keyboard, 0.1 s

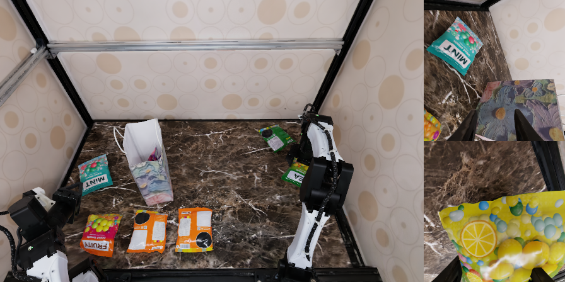R 353 775 516, 8 100 -4, 84 -9 -54, 68. L -431 680 359, -2 42 91, 34 -85 40, 41. Camera 884, 0 77 64, 100 0 0

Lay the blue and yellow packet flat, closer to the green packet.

R> a1 f10 w10 q1 x5
